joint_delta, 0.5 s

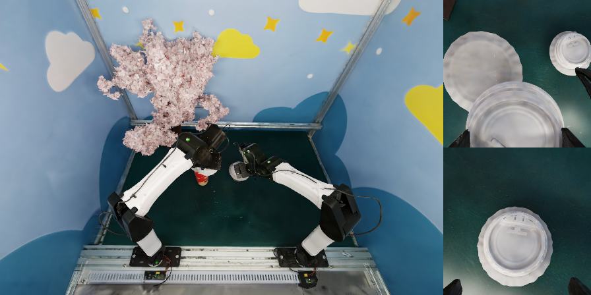R joints 40 95 71 -31 8 12, 361 -75 150, 54 21 -82, 35 -93 -1, 91. L joints -40 95 106 -78 -14 -31, 301 99 277, 43 -7 -90, -11 -99 3, 72. Camera -120 60 895, 63 -2 -78, 0 -100 3

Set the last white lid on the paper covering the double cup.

R500500500500500500501 L642598581503589707494
